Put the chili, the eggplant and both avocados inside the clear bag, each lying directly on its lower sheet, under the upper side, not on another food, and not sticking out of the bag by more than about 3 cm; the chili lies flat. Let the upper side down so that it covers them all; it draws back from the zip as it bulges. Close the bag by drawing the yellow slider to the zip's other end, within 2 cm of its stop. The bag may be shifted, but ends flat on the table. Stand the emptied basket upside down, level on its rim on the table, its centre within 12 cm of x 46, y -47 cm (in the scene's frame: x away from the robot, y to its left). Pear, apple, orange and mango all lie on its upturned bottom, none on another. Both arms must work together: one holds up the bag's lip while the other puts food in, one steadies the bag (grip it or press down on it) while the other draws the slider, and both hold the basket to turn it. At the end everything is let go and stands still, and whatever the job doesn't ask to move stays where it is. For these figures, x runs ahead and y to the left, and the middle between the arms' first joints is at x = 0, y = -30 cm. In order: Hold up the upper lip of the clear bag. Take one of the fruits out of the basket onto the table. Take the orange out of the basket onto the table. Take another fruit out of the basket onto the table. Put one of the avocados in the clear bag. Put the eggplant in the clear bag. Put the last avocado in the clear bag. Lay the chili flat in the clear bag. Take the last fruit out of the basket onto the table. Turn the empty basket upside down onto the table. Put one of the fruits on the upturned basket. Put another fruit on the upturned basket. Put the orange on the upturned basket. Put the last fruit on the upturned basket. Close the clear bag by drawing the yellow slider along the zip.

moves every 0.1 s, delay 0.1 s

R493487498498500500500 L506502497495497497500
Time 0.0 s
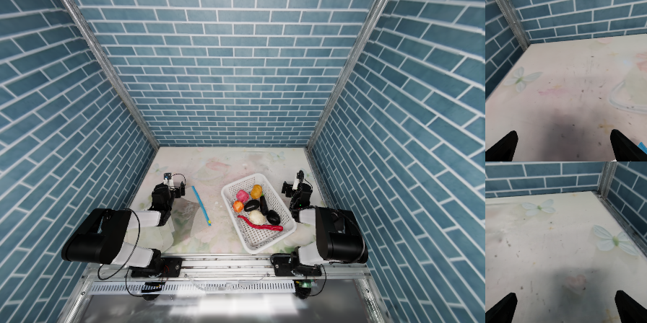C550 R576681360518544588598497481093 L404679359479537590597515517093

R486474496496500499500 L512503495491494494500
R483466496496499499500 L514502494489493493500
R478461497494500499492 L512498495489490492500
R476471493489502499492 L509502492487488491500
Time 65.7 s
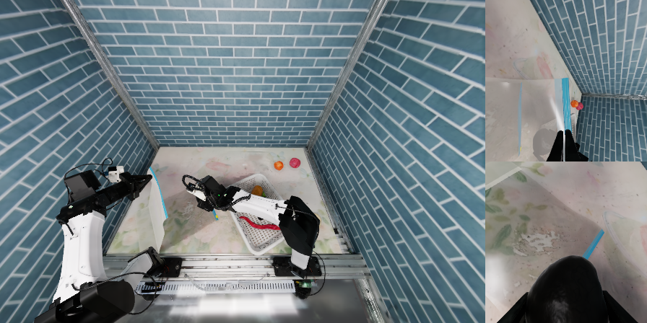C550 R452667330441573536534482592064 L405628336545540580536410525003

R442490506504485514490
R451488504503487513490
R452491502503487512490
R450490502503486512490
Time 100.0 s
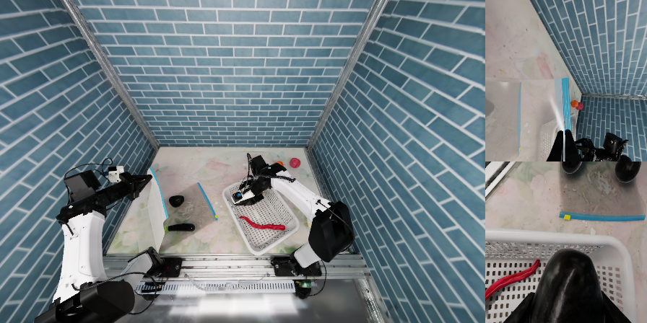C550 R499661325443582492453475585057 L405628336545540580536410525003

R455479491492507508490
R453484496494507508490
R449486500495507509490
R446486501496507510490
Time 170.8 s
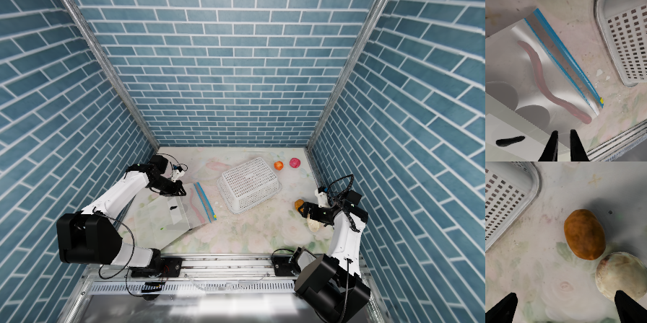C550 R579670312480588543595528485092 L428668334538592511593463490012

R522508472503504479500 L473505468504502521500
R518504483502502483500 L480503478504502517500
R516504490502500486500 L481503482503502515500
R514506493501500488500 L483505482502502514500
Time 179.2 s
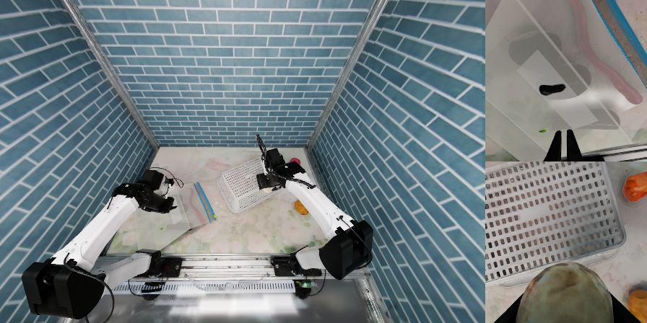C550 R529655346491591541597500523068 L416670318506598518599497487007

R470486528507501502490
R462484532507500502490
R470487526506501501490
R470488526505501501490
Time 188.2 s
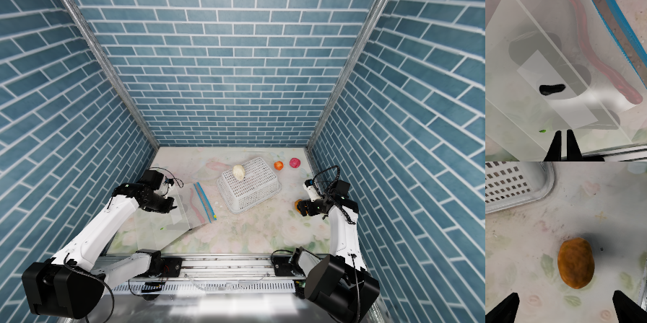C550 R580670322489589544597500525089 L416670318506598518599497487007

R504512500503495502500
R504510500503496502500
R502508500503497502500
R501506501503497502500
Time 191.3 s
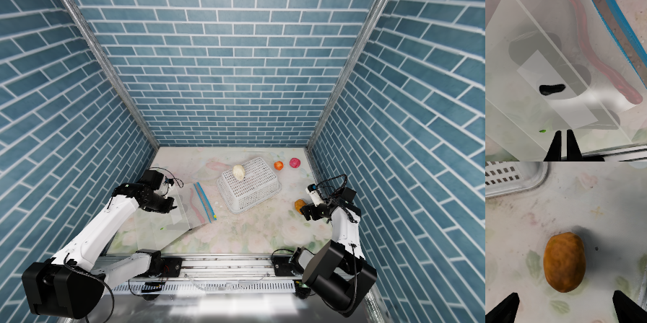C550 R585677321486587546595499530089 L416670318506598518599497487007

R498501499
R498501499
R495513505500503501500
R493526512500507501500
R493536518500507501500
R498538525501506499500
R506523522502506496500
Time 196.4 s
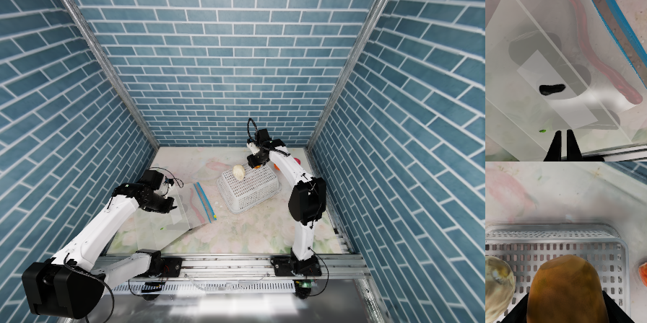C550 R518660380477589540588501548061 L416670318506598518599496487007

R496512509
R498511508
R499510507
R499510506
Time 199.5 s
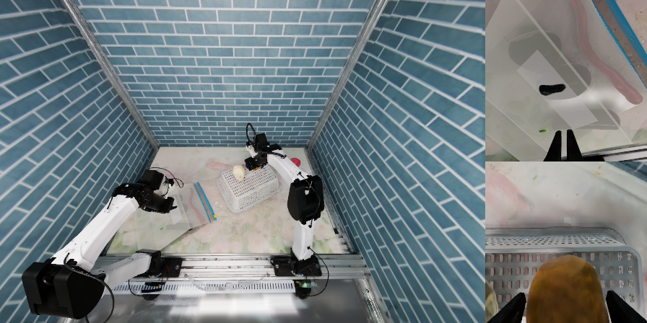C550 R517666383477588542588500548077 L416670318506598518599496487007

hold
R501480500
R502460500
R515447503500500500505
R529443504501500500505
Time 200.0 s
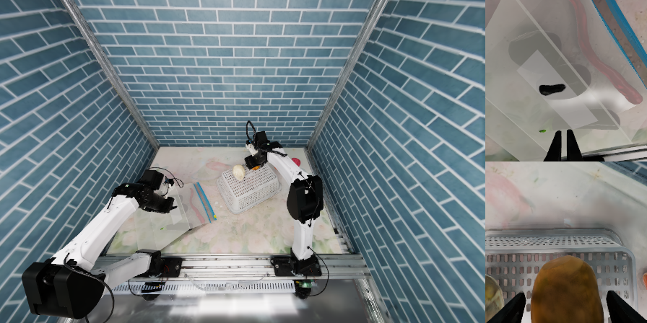C550 R516658384477587544588499548079 L416670318506598518599496487007

R541461500498499499506
R549478498495498499500
R542490497494497499500
R538497497495495500500
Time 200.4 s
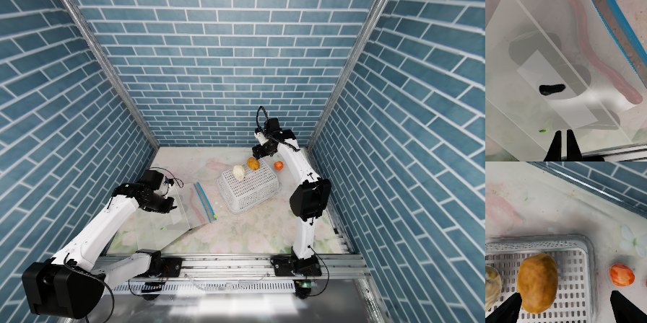C550 R529647387479586546590498544085 L416670318506598518599496487007

R537499499497494500500
R534498499498494501500
R533504502499494501500
R532512503500494501500
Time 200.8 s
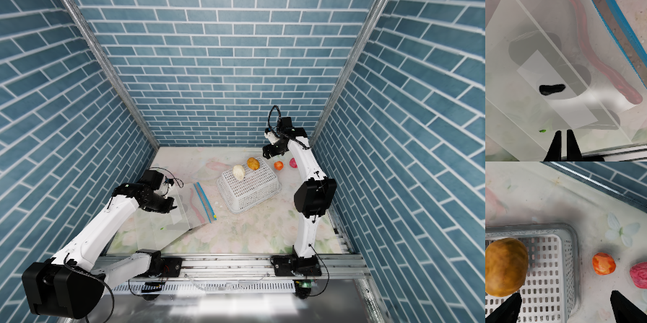C550 R542648388480588543590499544085 L416670318506598518599496487007

R525514502500494501500
R522524502500494502500
R519527504502495502500
R519529505502495502500
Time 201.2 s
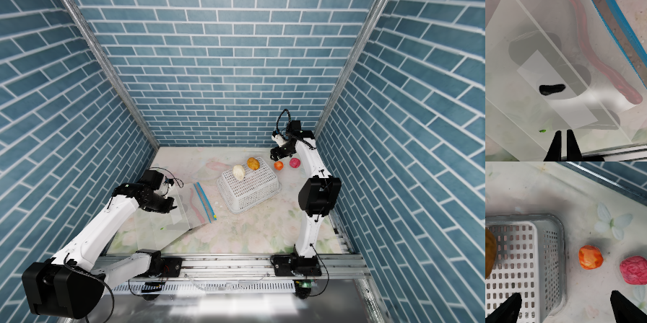C550 R552656388480589540589500545085 L416670318506598518599496487007

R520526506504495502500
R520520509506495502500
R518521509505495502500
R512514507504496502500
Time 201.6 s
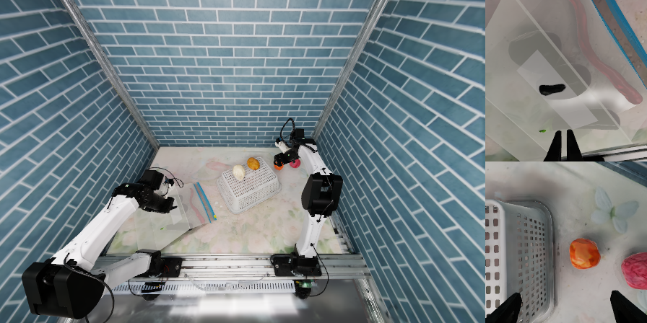C550 R559667389479590539589500546085 L416670318506598518599496487007

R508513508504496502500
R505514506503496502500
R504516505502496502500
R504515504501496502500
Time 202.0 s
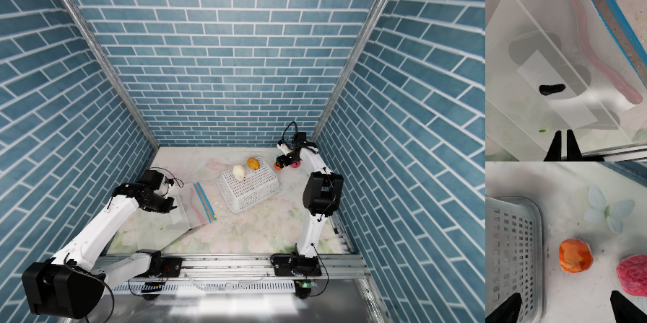C550 R563673391479588542588499547085 L416670318506598518599496487007

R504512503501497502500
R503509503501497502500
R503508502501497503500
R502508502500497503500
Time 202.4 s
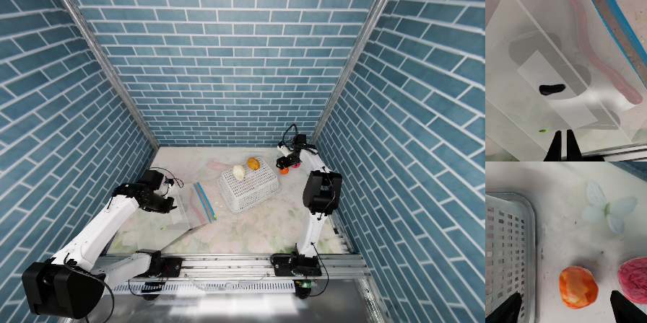C550 R564676392479588542588498547085 L416670318506598518599496487007

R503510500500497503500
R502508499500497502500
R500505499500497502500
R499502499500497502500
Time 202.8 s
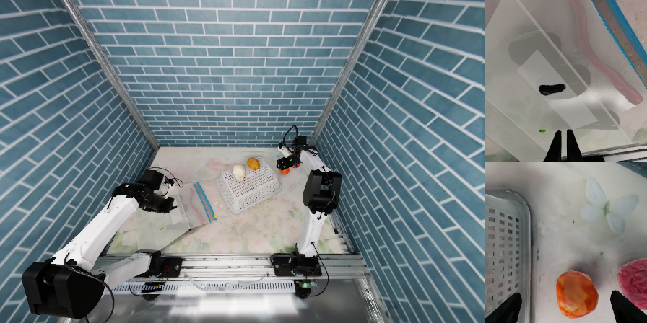C550 R565678392479588542588499548085 L416670318506598518599496487007

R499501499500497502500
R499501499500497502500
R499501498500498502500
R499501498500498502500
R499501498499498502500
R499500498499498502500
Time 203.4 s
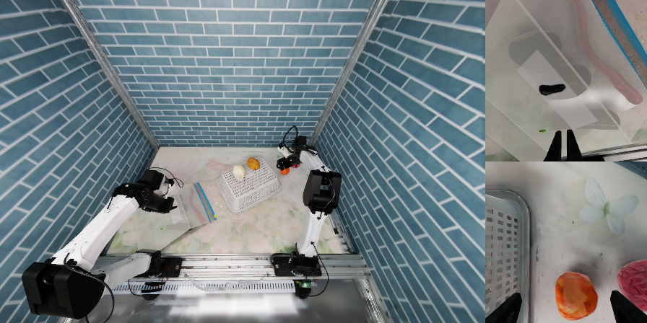C550 R565679393479588543588498548085 L416670318506598518599496487007

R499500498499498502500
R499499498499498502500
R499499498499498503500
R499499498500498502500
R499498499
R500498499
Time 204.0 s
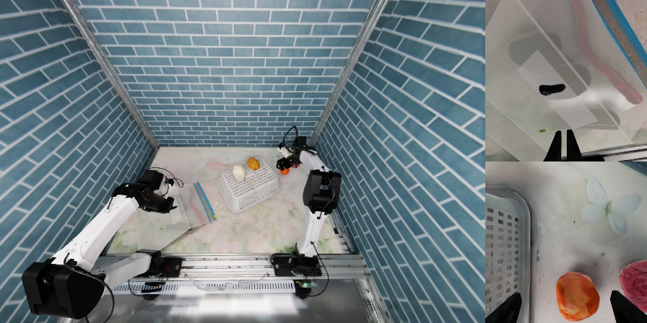C550 R565679392478588542588499548085 L416670318506598518599496487007

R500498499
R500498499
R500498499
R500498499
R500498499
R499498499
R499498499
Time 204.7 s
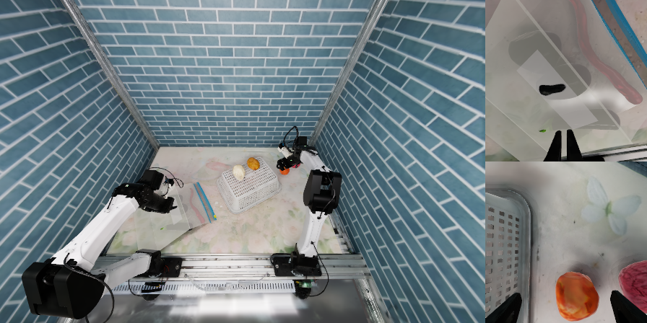C550 R565679392477588542587499549085 L416670318506598518599496487007

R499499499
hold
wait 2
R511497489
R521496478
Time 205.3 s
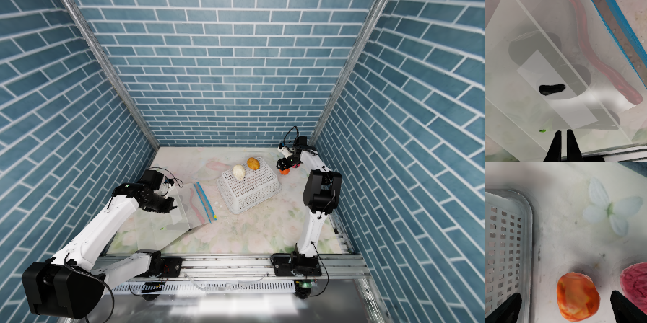C550 R565679392476588542587500550085 L416670318506598518599496487006

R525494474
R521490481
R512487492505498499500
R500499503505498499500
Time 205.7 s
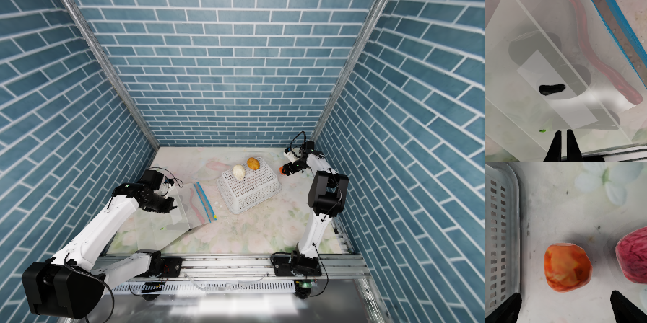C550 R573683385477589539588503547085 L416670318506598518599496487006

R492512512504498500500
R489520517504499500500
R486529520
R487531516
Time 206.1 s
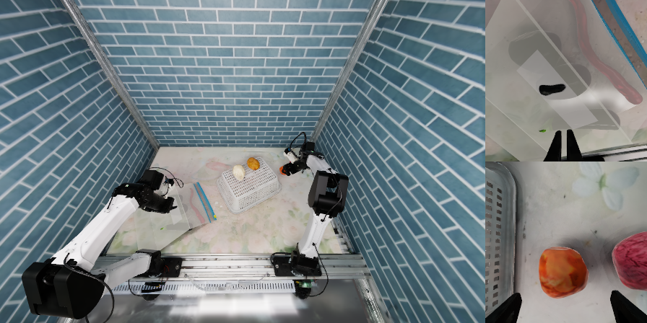C550 R572686388476588542587500550085 L416670318506598518599496487006

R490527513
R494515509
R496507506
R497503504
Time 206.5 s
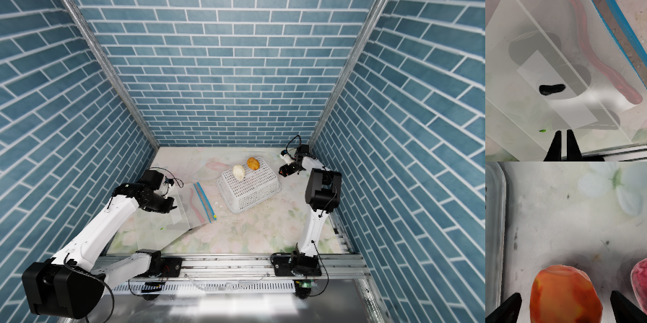C550 R571692391476588541586500550085 L416670318506598518599496487006

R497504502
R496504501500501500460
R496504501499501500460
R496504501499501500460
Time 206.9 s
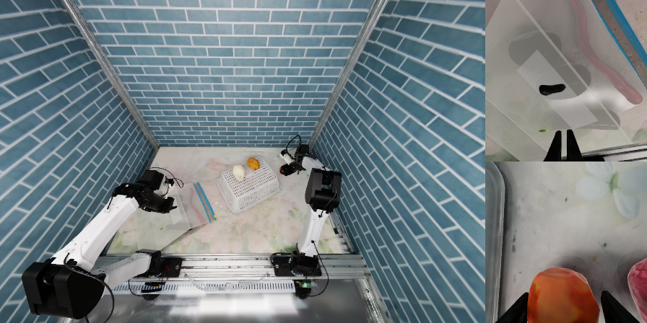C550 R571692391476587542586500550061 L416670318506598518599496487006

R496504501499501500460
R496504501499501500460
R496504501499501500460
R492482496
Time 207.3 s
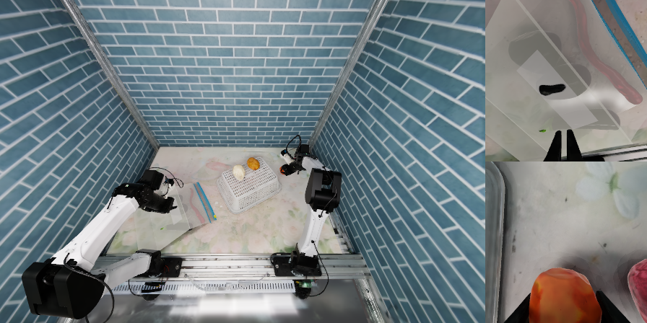C550 R571692391476587542586500550056 L416670318506598518599496487006

R489460491
R485438487500502500490
R482418485501503499490
R489426492504503498490
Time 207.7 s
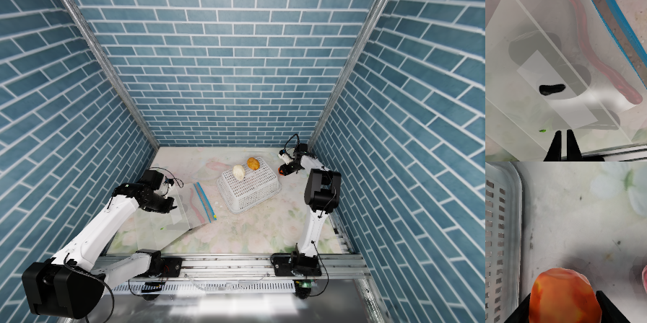C550 R565685388474589538586504551056 L416670318506598518599496487006

R490426491504503498490
R490432485501504498490
R482436478500504498490
R475434473501504498490
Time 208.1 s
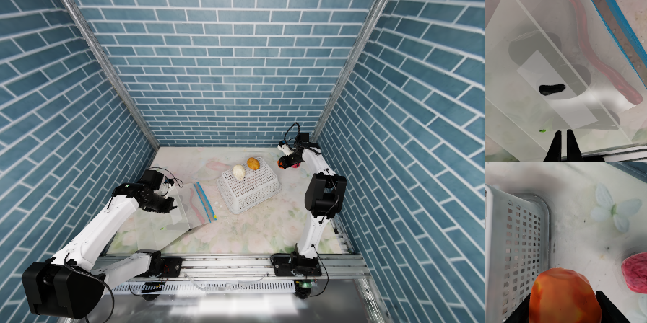C550 R561668387474588540587502550056 L416670318506598518599496487006

R470445468502504498490
R470456469502505498490
R474470471502505498490
R474485470500505498490
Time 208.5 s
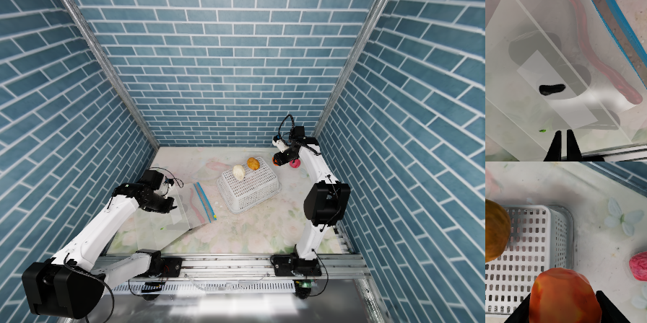C550 R550654379474587541586502550056 L416670318506598518599496487006

R474492470500506498490
R472492471501506498490
R483488482504506498490
R484490486506506499490
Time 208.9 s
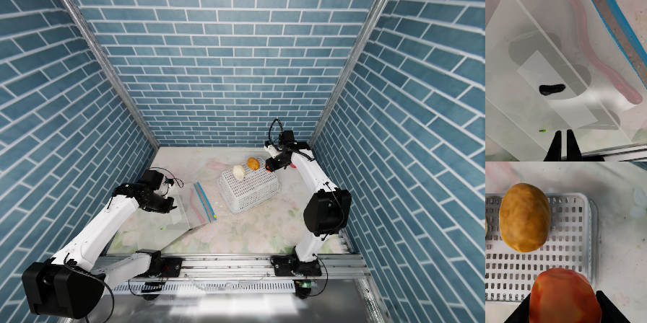C550 R538655369475590536586504550056 L416670318506598518599496487006

R484497486507506499490
R480503483506506499490
R483497489506505499490
R492497498508505499490
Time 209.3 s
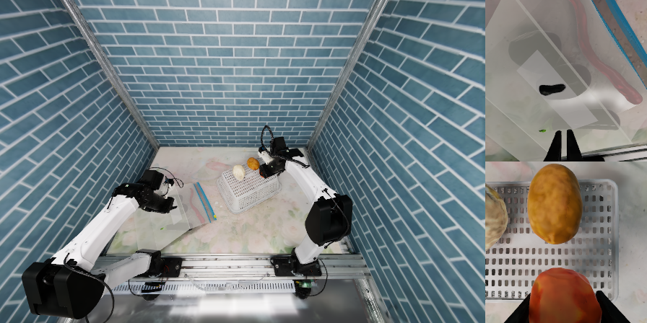C550 R529659361476590535587503549056 L416670318506598518599496487006

R500500504508506500490
R502505502507505499490
R500503503507504499490
R499498504508503500490
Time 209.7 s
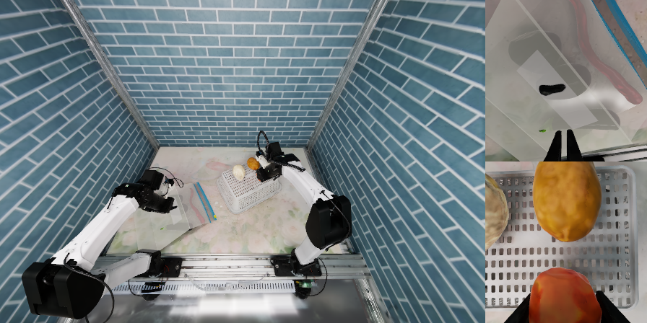C550 R528664360478590536588503547056 L416670318506598518599496487006

R500495505508503500490
R501495505507502500490
R502498505506502500490
R502501504505502500490
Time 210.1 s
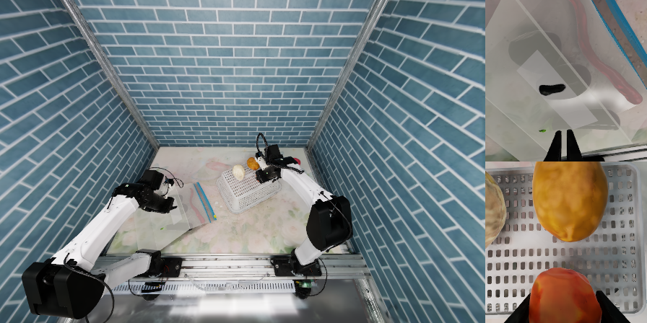C550 R528665360478589539589502546056 L416670318506598518599496487006

R503504503504502499490
R503504502503502499490
R503504501503502499490
R504504500
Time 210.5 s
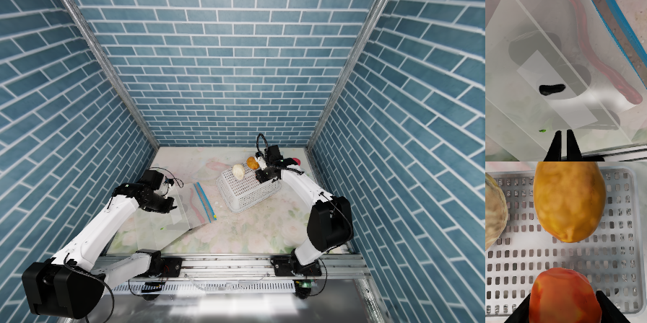C550 R527665361477588542589501546056 L416670318506598518599496487006

R504504499
R504504499
R504504498
R504504498
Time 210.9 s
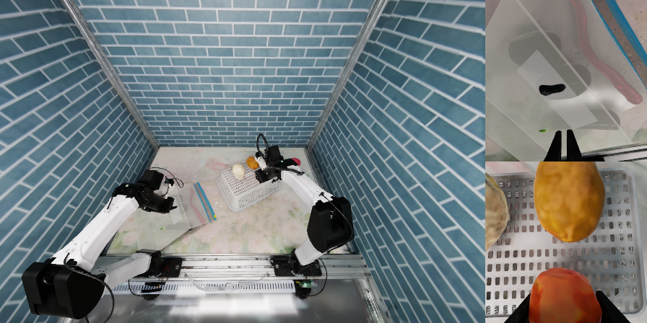C550 R527665362476587543589501546056 L416670318506598518599496487006

R504504498
R504504498
R504504498
R504504498
R504504498
R503504498
R503504498
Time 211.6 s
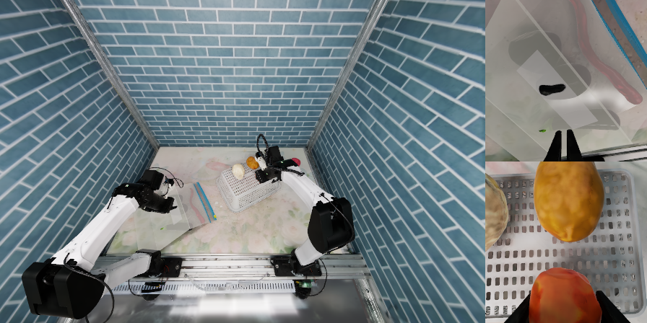C550 R527665362476587544589501546056 L416670318506598518599496487006

R503504498
R503504498499501498518
R503504498499501498518
R503504498498501498516
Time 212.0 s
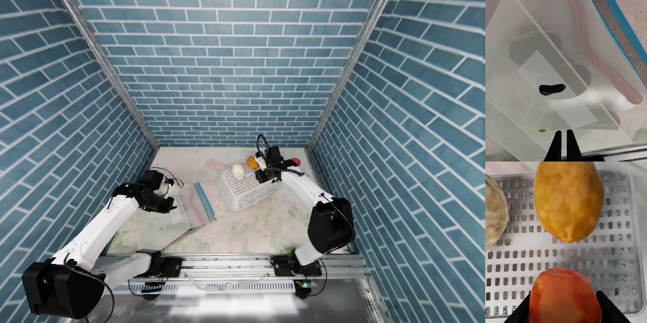C550 R528666361478587543589500545072 L416670318506598518599496487006

hold
R501497502
R500496503
R500475509
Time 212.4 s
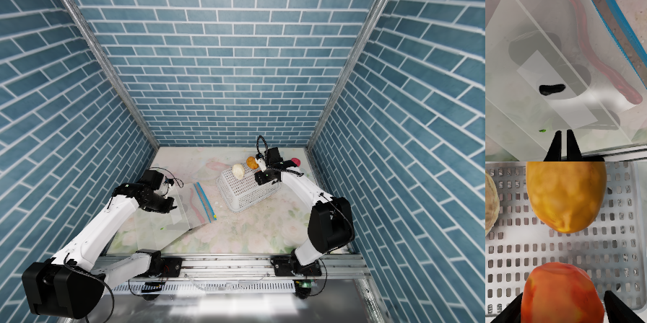C550 R528667360479588542589500545072 L416670318506598518599496487006

R499454514
R512441523502501500518
R527439525503502501518
R541463519500502500512
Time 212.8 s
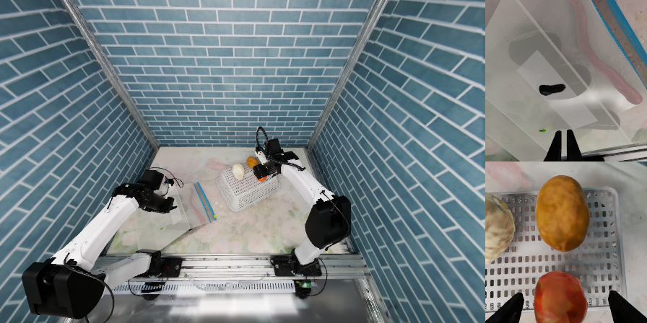C550 R528656366479587544590500544085 L416670318506598518599496487006

R546484515
R539495512497498499500
R535495515498497500500
R535490518501497501500
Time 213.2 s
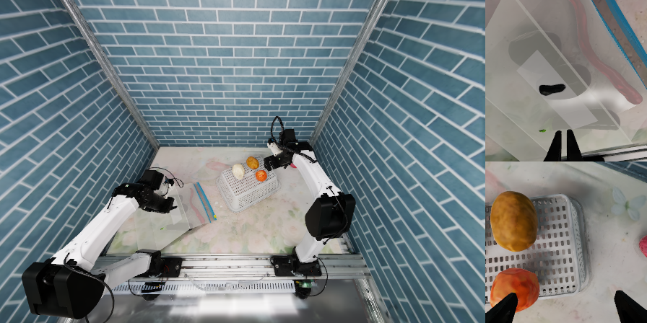C550 R545652372483589542592500538092 L416670318506598518599496487006

R536487521503497502500
R537490521503497501500
R536493521503496501500
R533495520503496501500
